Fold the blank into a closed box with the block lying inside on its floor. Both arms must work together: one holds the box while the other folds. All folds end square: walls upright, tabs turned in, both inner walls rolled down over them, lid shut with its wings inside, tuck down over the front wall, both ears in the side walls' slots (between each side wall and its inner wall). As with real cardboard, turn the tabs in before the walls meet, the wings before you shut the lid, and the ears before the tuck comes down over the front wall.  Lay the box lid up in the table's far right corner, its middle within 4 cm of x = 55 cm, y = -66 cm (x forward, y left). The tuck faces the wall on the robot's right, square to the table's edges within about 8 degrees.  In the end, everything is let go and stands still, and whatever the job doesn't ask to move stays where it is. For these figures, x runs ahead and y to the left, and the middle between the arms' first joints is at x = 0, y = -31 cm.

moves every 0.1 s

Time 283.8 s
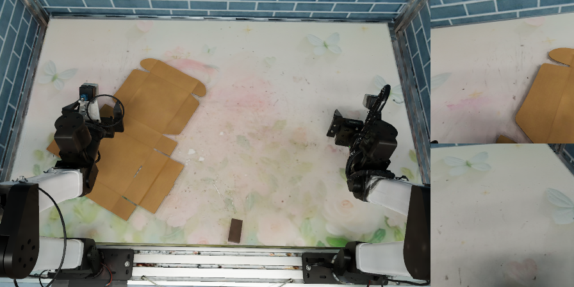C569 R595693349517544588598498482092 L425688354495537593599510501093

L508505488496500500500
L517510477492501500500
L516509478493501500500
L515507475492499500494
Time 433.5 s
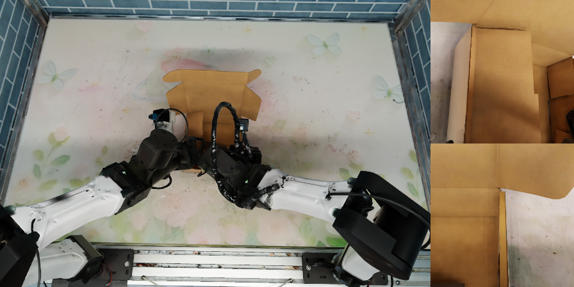C569 R518699329507565575600496494006 L487692327545565561583445497070

R502500500 L491488497
R502500500 L493495496
R502500500 L494499496499502500495
R502500500 L493500497498503501495
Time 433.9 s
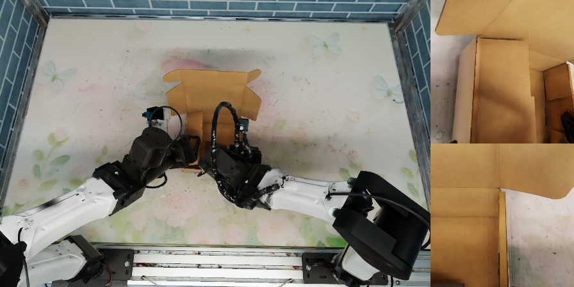C569 R518699329507565575600496494006 L484689327545564562583444497066

R502500499 L492498499498503501500
R502500499 L492496500498503501500
R502500498 L496495500499503500500
R502500499 L500493500500503499500
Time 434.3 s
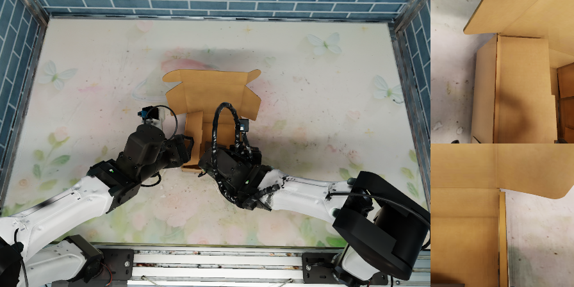C569 R518699329507565576600497494006 L481691327543568560585447499065

R501500498 L504490501502503498500
R501500498 L505489502502502498500
L505488503502502497500
L505488503502502497500
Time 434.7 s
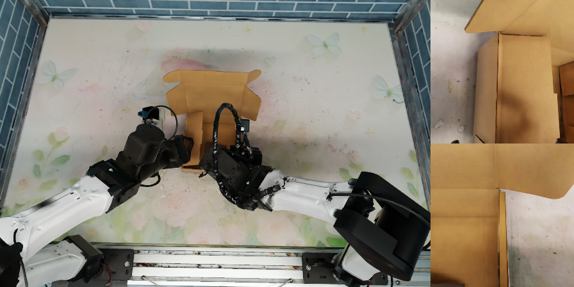C569 R518699329506565576600497494006 L481691326543568559585448498065

L504489503502501497500
L503493502
L501497501
hold
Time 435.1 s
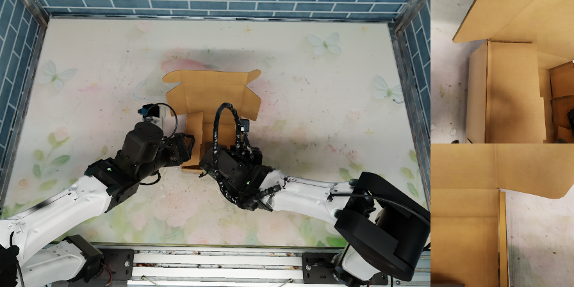C569 R518699329506565576600497495006 L482689327545567559584446497064

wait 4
L500508502500500502500
L501516504500501505500
L502523504500501507491
L502526504500501507491
L502521503501501506495
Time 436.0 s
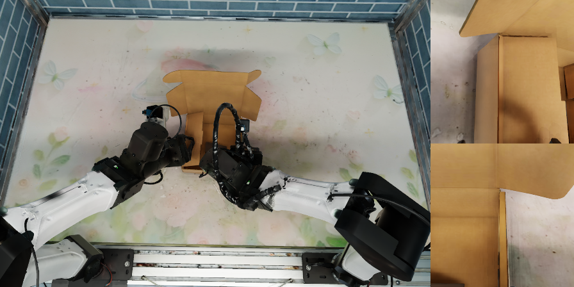C569 R518699329506565576600497495006 L482694328542570558586450497056

L501517502502501507483
L500516500502501508483
L500517499501500508490
L500517498501500508500
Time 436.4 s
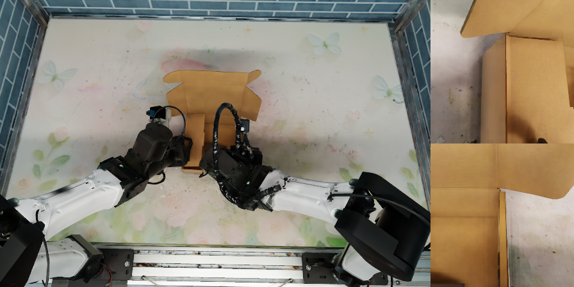C569 R518699329506565576600497495006 L482697329540571559588453497040

L499516498500500507500
L501511496501501506480
L503507495501501505480
L502507495500500505489
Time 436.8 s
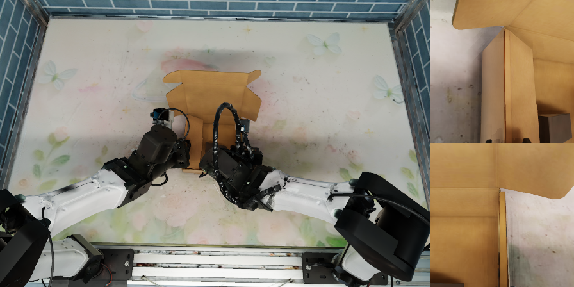C569 R518699329506565576600497495006 L482698328537572559590457496020

L499507496500500504500
L499507496499500503500
L499508496499500503500
L499508496499500503500
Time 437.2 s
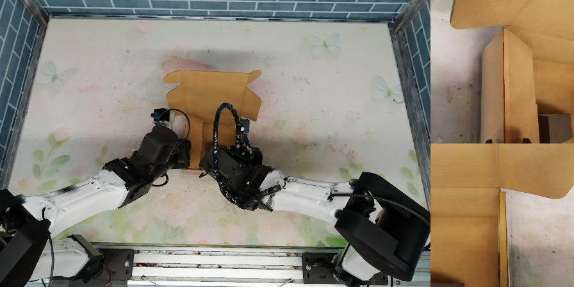C569 R518699329506565576600496495006 L483698328537572559590457496020

L499507496499500503500
L499507497499500503500
L499507497
L499506497
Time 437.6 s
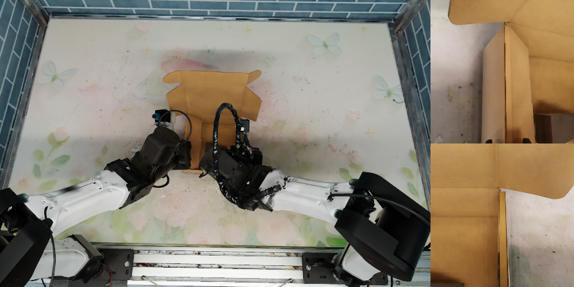C569 R518699329506565576600496495006 L483699328535572560591459496020

L499504497
L498503498
L498503498
L499502498
L499502498
L499503498
L499502498
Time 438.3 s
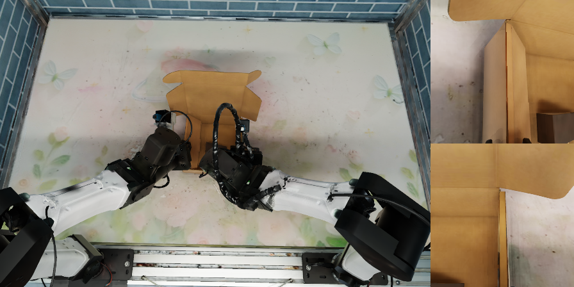C569 R518699329506565575600496495006 L483700328535572559591459496020

L499502499
L499502499
L499502499
L499502499
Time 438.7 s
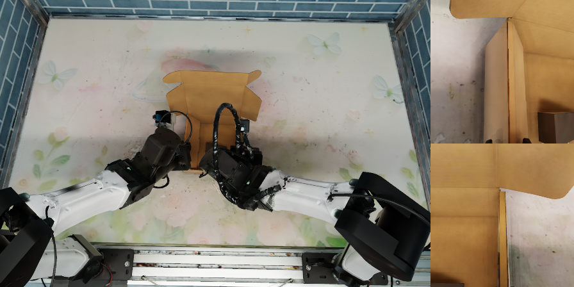C569 R518699329506565575600496495006 L482700328535573559591460496020

hold
hold
hold
hold
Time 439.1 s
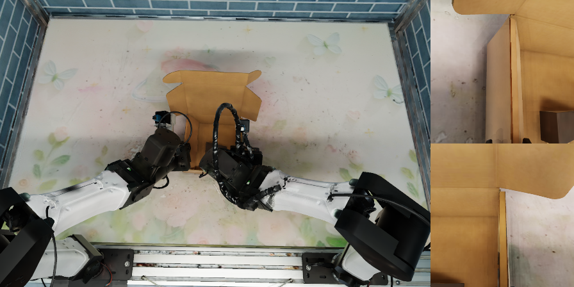C569 R518699329506565575600496495006 L482700327535573559592460496020

R500500500500500500507
R500500500500500500507
R500500500500500500518
R499499500500500500514
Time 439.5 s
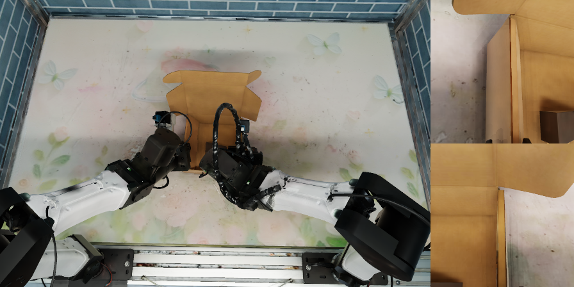C569 R519700328507566575600496495021 L482700327535573559592460496020

R501488499500500501511
R504477498
R505463498501500501507 L497501500500500504500
R505455498501499502505 L494502499500500509500
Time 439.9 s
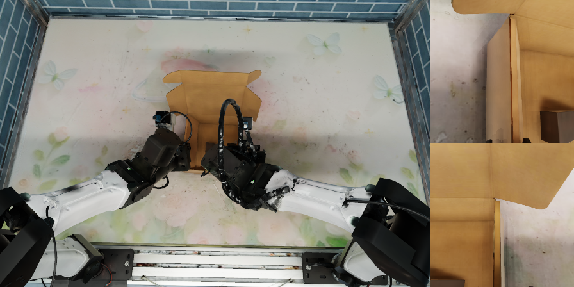C569 R519694328506565575600497495030 L482700327534573559592460496020

R502464499497497507505 L491502498501500516500
R501476499493495512500 L489500499501499522500
R504486500490493517500 L489496501502499526506
R505489499489492520500 L488494502502498527506
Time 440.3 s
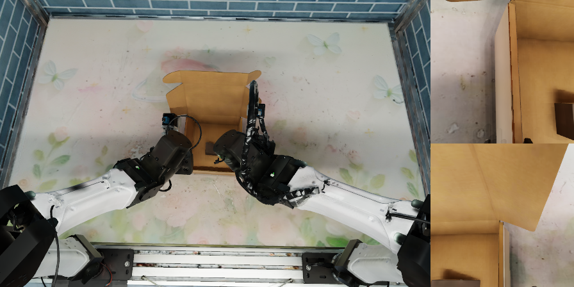C569 R521681329495568573599512496034 L481702326521579558598479493024

R508490496489490522500 L490492503502497525506
R508492494489488523500 L492492503502497523500
R507492493490487525500 L496491504502497516500
R504491494490487526500 L499492505502497511500
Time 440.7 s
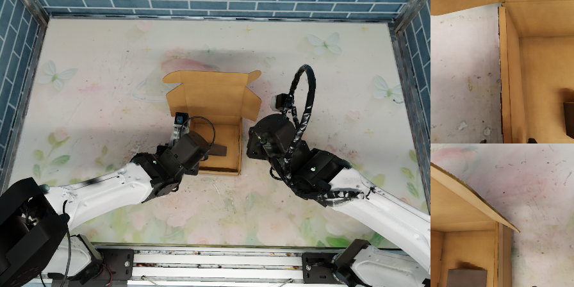C569 R528677329475571566594535498034 L481701326506581559600498492027

R502489494491486526506 L499492505502497506487
R501488494491485527506 L500492505503497503487
R501487495492485527500 L501492505503497502483
R500485496492485528500 L501492506503497501490
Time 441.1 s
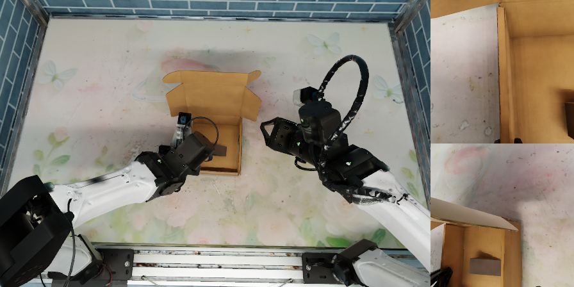C569 R534673330454567558582557498040 L481701326503581559600502492008

R498484498492484528500 L501492506502497501500
R497482499493484529500 L502492506502497500500
R497481502494483529500 L502492505502498499500
R496480506494483529500 L502492505503498499500
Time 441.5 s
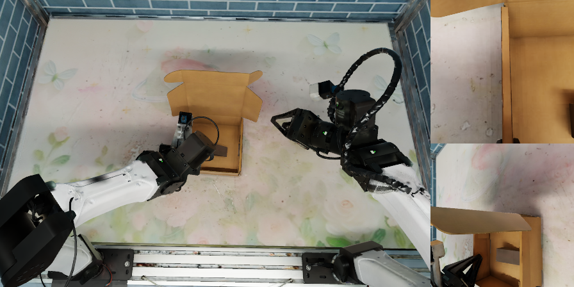C569 R538670332434558549564577496040 L481701326502581559600503493006

R495477513494484529500 L502492505503498499500
R495471518496484530500 L501492505503498499500
R494469524497485531500 L501493505502498499500
R494470526497486531500 L501494505502498499500
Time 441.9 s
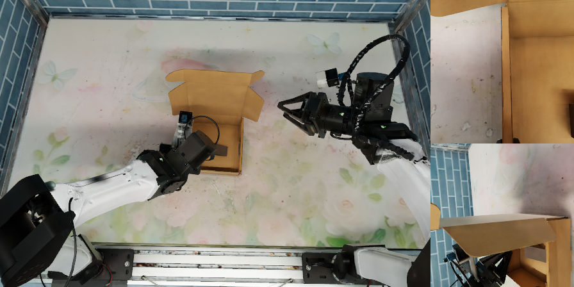C569 R540666340418542539542590493040 L482700326501581559600503493006

R492470529496486531500 L501495504502498499500
R492468531496487530500 L501497503
R492466530496487530500 L500498502
R493465528496488529500 L500499501
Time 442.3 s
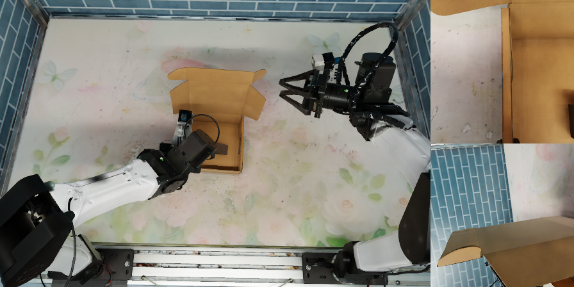C569 R538660351407519530515598486040 L482699327501580560600503495006

R488476523498488523500 L501499501
R482485521501488517500
R476491517504488510500
R473493514506489506500
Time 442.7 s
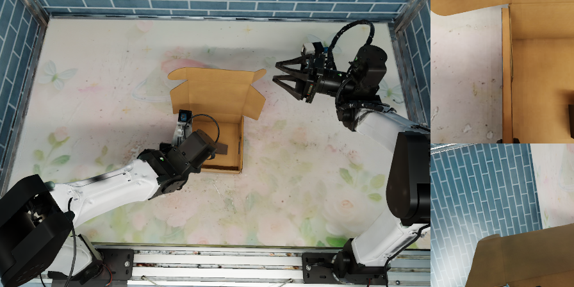C569 R534659360403504524500598482040 L482699327501580560600503495006

R473495509506490503500
R480498507505493502500
R484503505503494501500
R486506504502495501500
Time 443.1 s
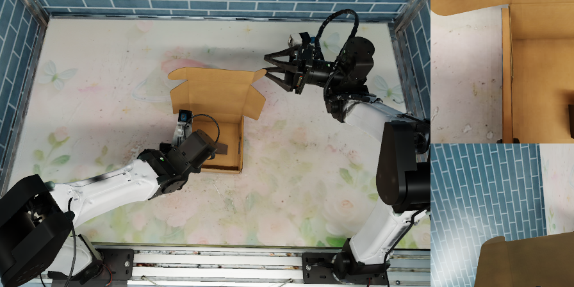C569 R528657363402502518499599485040 L482699327501580560600503495006

R486507504502495500500
R487507503502495500500
R488506503501496500500
R489508502501496500500
